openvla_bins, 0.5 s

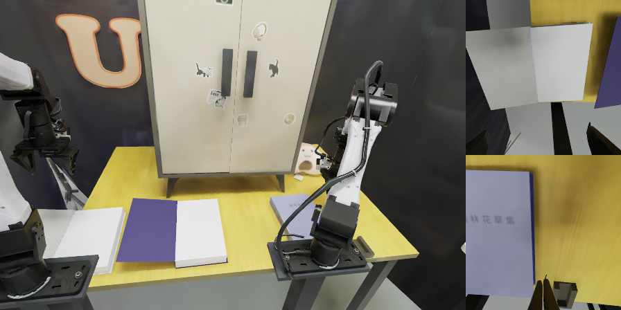R 367 141 903, -12 86 50, 96 -2 27, 0. L -503 42 659, -9 86 50, 99 1 17, 91. Camera 683, 7 -85 -52

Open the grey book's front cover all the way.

127 177 142 126 129 131 0 128 128 128 128 128 128 255
